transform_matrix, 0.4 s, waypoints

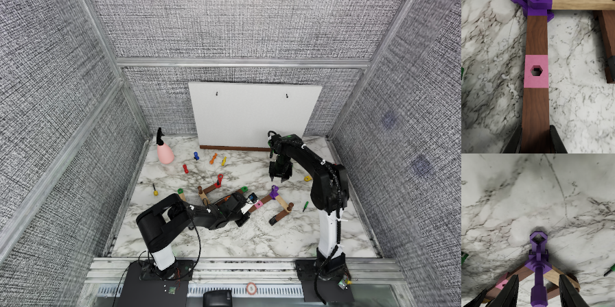R 370 -170 86, -9 1 -100, -20 -98 1, 41. L 235 -20 19, 37 -57 -73, -84 -55 0, 26. Camera -124 59 886, 64 0 -77, 0 -100 0
right matrix: 0.975 -0.202 -0.091 0.370 -0.203 -0.979 0.006 -0.170 -0.090 0.013 -0.996 0.086; gripper: 0.041
left matrix: 0.400 -0.837 0.374 0.235 -0.615 -0.547 -0.568 -0.020 0.680 -0.003 -0.733 0.019; gripper: 0.026

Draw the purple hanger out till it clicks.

right matrix: 0.975 -0.209 -0.075 0.369 -0.209 -0.978 0.011 -0.170 -0.076 0.005 -0.997 0.041; gripper: 0.040
left matrix: 0.412 -0.829 0.379 0.239 -0.619 -0.560 -0.550 -0.018 0.668 -0.008 -0.744 0.015; gripper: 0.000
